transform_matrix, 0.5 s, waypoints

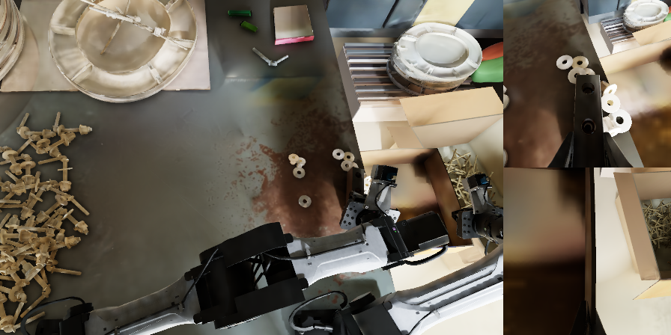R 252 -602 -75, 49 0 -87, 6 -100 4, 3. L 260 -296 41, 77 -12 -63, -21 -98 -6, 29. Camera 12 9 717, 43 -9 -90, -4 -100 9
right matrix: 0.868 0.064 0.492 0.252 0.076 -0.997 -0.004 -0.602 0.491 0.041 -0.870 -0.075; gripper: 0.003
left matrix: 0.609 -0.205 0.766 0.260 -0.173 -0.977 -0.125 -0.296 0.774 -0.056 -0.631 0.041; gripper: 0.029

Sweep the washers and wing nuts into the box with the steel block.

right matrix: 0.869 0.066 0.491 0.252 0.079 -0.997 -0.005 -0.602 0.489 0.043 -0.871 -0.075; gripper: 0.000
left matrix: 0.565 -0.394 0.725 0.248 -0.199 -0.918 -0.344 -0.365 0.801 0.050 -0.597 0.046; gripper: 0.019
